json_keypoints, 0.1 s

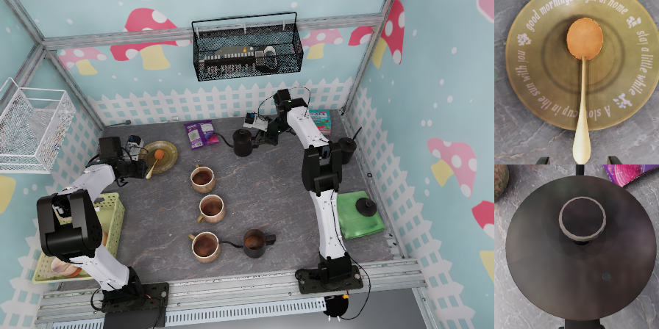R 507 -125 115, 12 63 -77, 98 -20 -1, 17. L 440 321 93, 56 -12 -82, -24 -97 -1, 35. Camera -137 -48 933, 55 -3 -84, -8 -100 -2
{"right": {"points": [493.3, -199.8, 207.7, 489.1, -121.0, 115.4, 525.4, -128.3, 115.0]}, "left": {"points": [372.7, 335.8, 191.1, 433.3, 294.0, 92.4, 446.3, 347.6, 93.1]}}

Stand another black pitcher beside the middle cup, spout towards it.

{"right": {"points": [470.1, -204.4, 221.1, 472.9, -127.2, 128.8, 492.6, -130.7, 128.5]}, "left": {"points": [372.5, 335.8, 191.2, 433.0, 293.7, 92.4, 446.2, 348.1, 93.2]}}
